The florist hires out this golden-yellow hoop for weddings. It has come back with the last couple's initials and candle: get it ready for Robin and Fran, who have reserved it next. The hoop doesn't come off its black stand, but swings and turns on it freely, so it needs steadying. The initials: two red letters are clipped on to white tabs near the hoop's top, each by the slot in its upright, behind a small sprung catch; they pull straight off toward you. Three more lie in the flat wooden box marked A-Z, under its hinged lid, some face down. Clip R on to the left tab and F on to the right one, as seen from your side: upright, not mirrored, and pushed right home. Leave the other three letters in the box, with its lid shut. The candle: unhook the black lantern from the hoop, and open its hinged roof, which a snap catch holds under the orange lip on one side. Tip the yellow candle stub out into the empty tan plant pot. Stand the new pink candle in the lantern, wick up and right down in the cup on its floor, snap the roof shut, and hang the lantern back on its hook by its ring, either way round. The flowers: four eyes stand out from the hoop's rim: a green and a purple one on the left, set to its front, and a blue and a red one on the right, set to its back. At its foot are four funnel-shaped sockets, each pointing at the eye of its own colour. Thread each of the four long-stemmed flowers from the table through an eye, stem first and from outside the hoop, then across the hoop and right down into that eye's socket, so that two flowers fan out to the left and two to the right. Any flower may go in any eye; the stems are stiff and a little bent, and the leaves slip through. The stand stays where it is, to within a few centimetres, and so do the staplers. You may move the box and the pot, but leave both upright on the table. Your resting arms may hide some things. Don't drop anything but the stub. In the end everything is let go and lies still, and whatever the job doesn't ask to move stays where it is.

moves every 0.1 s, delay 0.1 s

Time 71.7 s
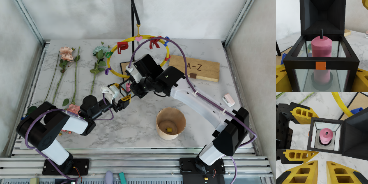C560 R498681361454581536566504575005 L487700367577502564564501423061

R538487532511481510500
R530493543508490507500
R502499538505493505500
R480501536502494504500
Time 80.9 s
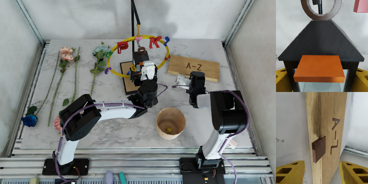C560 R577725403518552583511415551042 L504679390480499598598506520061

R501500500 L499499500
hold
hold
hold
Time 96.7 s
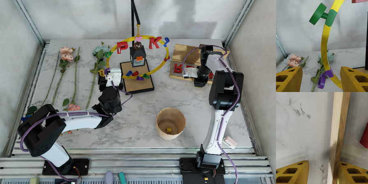C560 R585736401500600510514490599032 L467679383480497598595522520045

R514494459497492499500
R509494469497494499500
R505494482498495499500
R502495491499495499500
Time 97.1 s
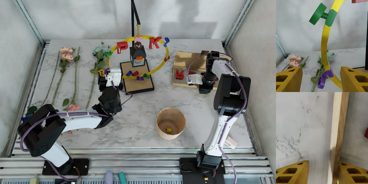C560 R588736391499600507510493599032 L467679383480497598595522520045

R501495492499496499500
R501495492499496499500
R501495492499496499500
R501494493499497499500
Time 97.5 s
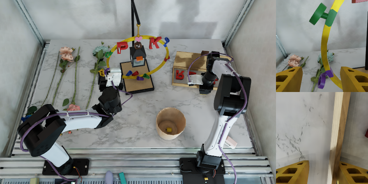C560 R588736391499600507509493599032 L467679383480497598595522520045

R501494495
R501495496
R501496498
R501497499
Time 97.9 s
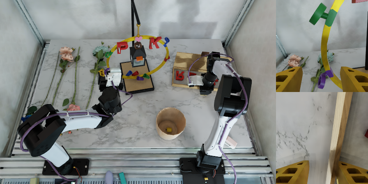C560 R588735389499600506506494600032 L467679383480497598595522520045

R501498500
hold
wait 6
R499490500499501500500
R499480499497501500500
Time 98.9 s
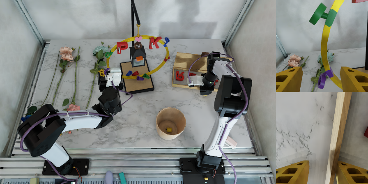C560 R588734388499600506506494600032 L467679383480497598595522520045

R500463515504502499500
R502450532513504498500
R500444544524506497500
R497442547530507497500
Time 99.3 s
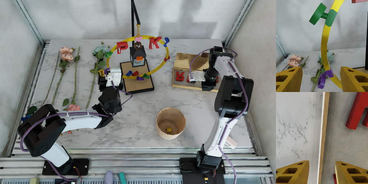C560 R589725391500600509507491599032 L467679383480497598595522520045

R495442549534508497500
R493442554536507496500
R489452550532505497500
R487463545528504498500
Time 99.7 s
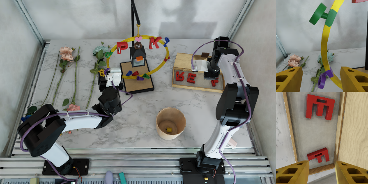C560 R589707401506593536512464592032 L467679383480497598595522520045

R491483542520504500500
R495496543514503500500
R498504543510502501500
R499509545508502501500
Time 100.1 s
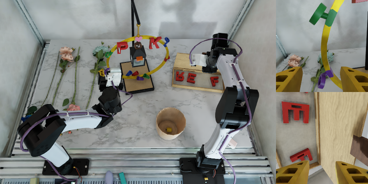C560 R588702406508588547513452587032 L467679383480497598595522520045

R499512545508501501500
R499510544508501501500
R499509543508501500500
R500508543508501500500
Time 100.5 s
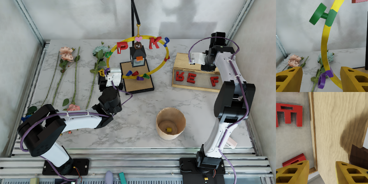C560 R588706413508588547514453587032 L467679383480497598595522520045

R499506537508501500500
R498504531508501501500
R498501527508501501500
R497500527509501501500
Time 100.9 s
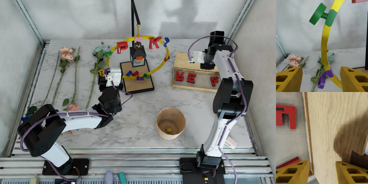C560 R589708416509588546514453587032 L467679383480497598595522520045

R497500527509501501500
R498500527508501501500
R497499525508501500500
R497498519507500500500
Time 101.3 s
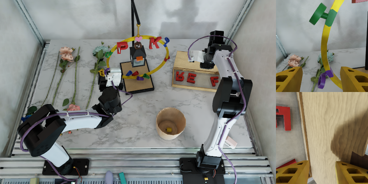C560 R589709419509587548515451586032 L467679383480497598595522520045

R497496512505500500500
R498496507504499500500
R499498504
R499499502
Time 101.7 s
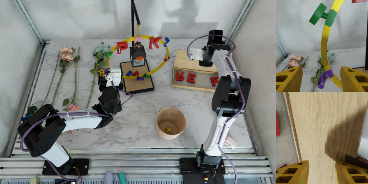C560 R589708422509585552515447584032 L467679383480497598595522520045

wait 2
R500501498
R500502498
R500502498
R500502498
R500501498
R500502498
R500501498
R500502498
R500502498
R500501498
R500502498
R500489487501501499500 L501509496506501480500
R501476476503502499500 L501518493511501459500
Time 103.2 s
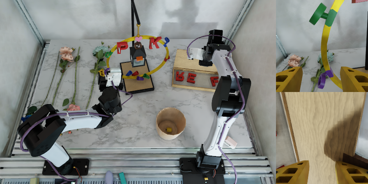C560 R589709423509584553515446583032 L467679383480497598596521520045

R490456467509500498506 L505532493512503452500
R480432467517499496506 L505541494511504453500
R463421470524496495516 L503548504507504464500
R452423475528494495512 L501550514504503472500
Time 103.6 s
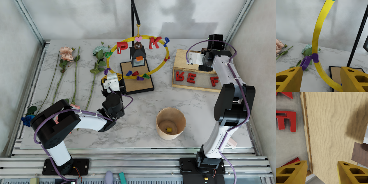C560 R584701412509582557511442581040 L471691382482497598597486517045

R446432475530493496517 L493531524504500480500
R446438475532494498512 L487511531505499485500
R448439475534495500518 L490492525507499487500
R449435476536496501513 L497488514506501490500
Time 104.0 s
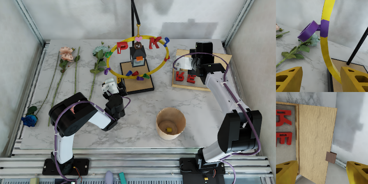C560 R563685401503564577497423564062 L469703389479500598594472520045

R449430476539497504517 L502494504504503494500
R450426474540497506511 L503498502502503496500
R450421473542498510511 L502498501502503497500
R450416473543498514506 L502498501502502497500
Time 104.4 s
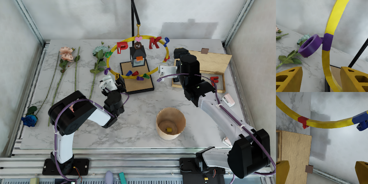C560 R544674392493541591490409540082 L468701391478498598592467520045

R444436477536495513500 L501498501502502498500
R439459480528493511500
R461475505518498508500
R481485529511504505500
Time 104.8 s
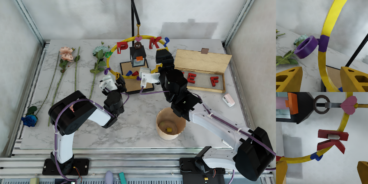C560 R518660383476507597496400506087 L469701391481497598592464517045

R502483529508507504500 L499502500
R508470519508506506500 L499502500
R509462507509505508500 L499502499
R508463505509504507500 L499502499
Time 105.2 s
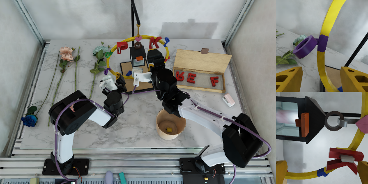C560 R513665389477507597494400506087 L469701391481497598592464517045

R509468504508504506500 L499502499
R508471504507504506500 L499502499
R508475503506503505500
R506482502504502504500
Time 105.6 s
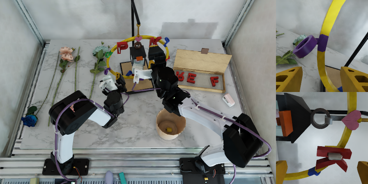C560 R514661390478503598497400502087 L469701391481497598592464517045

R504492500
R502496499
R501497499
R500498499
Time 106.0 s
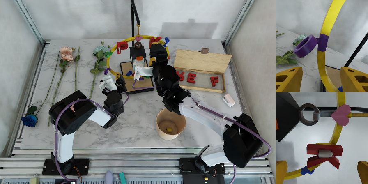C560 R515657391480499598499400499087 L469701391481497598592464517045

R500498499
R500498499
R500498499
hold
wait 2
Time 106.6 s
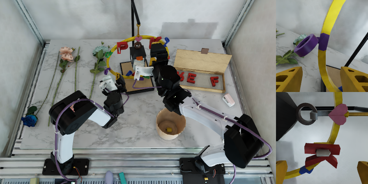C560 R516656390480498598500400498087 L469701391481497598592464517045

hold
R496501511499499500500 L500503511
R492500522498498500500 L499506522499501500500
R491502529498498500500 L498503527
R487515531495497498500 L497496529501501499500
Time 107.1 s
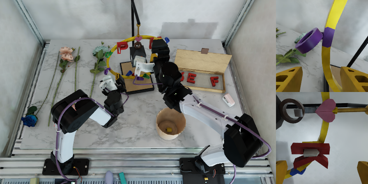C560 R517650394482494598503400495087 L468704393480498598592466518045

R486525527494496497500 L502494520
R486524524494497497500 L506497512
R488522517494497497500 L508499507
R489521511495497498500 L507499506
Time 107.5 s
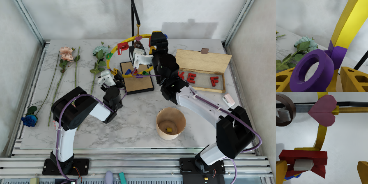C560 R516650401483494598502400495087 L466703398479497598591464519045

R490521506495496498500 L507499506499502500460
R491522506495497498500 L507499506499502500460
R491522506495497498500 L505501505499501501477
R492522506495497498500 L506503503497502505489
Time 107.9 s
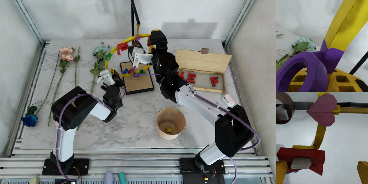C560 R515650402482495598502400495087 L466702399479496598590459518012

R493519505495498498500 L504503502498501505489
R495514502496498498500 L504503501498502505489
R497508501 L504502500498502505490
R499504500 L504502500498502504490
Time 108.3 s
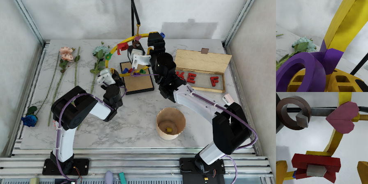C560 R513655403480499598501400499087 L466702400478496598590460518011

R500502500 L504502500498502504490
L504501500499502504490
L503501500499501504490
L503501500499501504490
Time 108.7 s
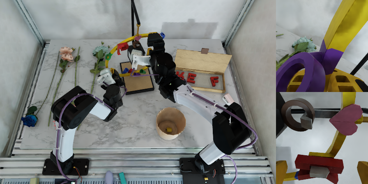C560 R513655403479500598500400500087 L466702400478496598590460519011

L503501500499501504490
L503501500499501503490
L504501499499502503490
L504502499499502503490
